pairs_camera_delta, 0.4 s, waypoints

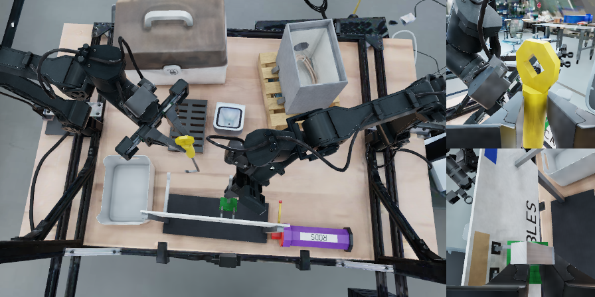R 14 96 676, -66 58 49, 7 -60 80, 7. L -71 -8 583, 78 62 -9, -62 75 -22, 18. Camera 942, 0 -27 -96

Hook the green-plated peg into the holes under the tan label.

R: position x=+0 y=+6 z=-1 rotation rx=-0.1 ry=-0.2 rz=+0.1 grip=-7 | L: position x=-1 y=+0 z=-1 rotation rx=+0.3 ry=+0.0 rz=-0.3 grip=-18
